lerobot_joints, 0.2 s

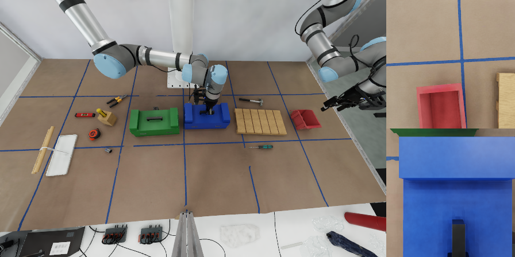R joints 25 -20 66 -95 107 162, 425 149 114, -1 0 -100, -100 1 1, 15. L joints -89 -91 -95 -90 -133 -2, 510 807 241, 3 4 -100, -6 -100 -4, 88. Camera 856 -3 807, -42 7 -91, 6 100 5
{"right_j1.pos": 25.1, "right_j2.pos": -19.7, "right_j3.pos": 65.6, "right_j4.pos": -94.9, "right_j5.pos": 106.9, "right_j6.pos": 162.1, "right_grip.pos": 18, "left_j1.pos": -88.8, "left_j2.pos": -91.2, "left_j3.pos": -95.1, "left_j4.pos": -89.5, "left_j5.pos": -133.2, "left_j6.pos": -2.2, "left_grip.pos": 100}

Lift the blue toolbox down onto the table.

{"right_j1.pos": 25.1, "right_j2.pos": -19.7, "right_j3.pos": 65.6, "right_j4.pos": -94.9, "right_j5.pos": 106.9, "right_j6.pos": 162.1, "right_grip.pos": 45, "left_j1.pos": -88.8, "left_j2.pos": -91.2, "left_j3.pos": -95.1, "left_j4.pos": -89.5, "left_j5.pos": -133.2, "left_j6.pos": -2.2, "left_grip.pos": 100}
